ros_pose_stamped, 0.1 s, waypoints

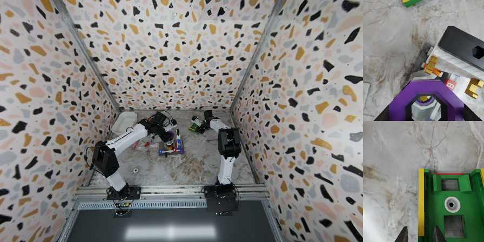R 453 -198 68, 33 42 -85, 78 -62 0, 29. L 329 29 174, 27 -42 -86, -83 -56 2, 71. Camera -138 -48 898, 64 -2 -77, -1 -100 1
right_pose: {position: {x: 0.4532, y: -0.1980, z: 0.0680}, orientation: {x: -0.866, y: -0.417, z: -0.249, w: 0.121}}
right_gripper: {position: 0.0293}
left_pose: {position: {x: 0.3286, y: 0.0295, z: 0.1745}, orientation: {x: 0.854, y: -0.450, z: 0.226, w: 0.129}}
left_gripper: {position: 0.0715}

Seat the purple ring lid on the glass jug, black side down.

right_pose: {position: {x: 0.4536, y: -0.1982, z: 0.0683}, orientation: {x: -0.867, y: -0.416, z: -0.249, w: 0.120}}
right_gripper: {position: 0.0303}
left_pose: {position: {x: 0.3266, y: 0.0355, z: 0.1665}, orientation: {x: 0.860, y: -0.446, z: 0.217, w: 0.122}}
left_gripper: {position: 0.0305}
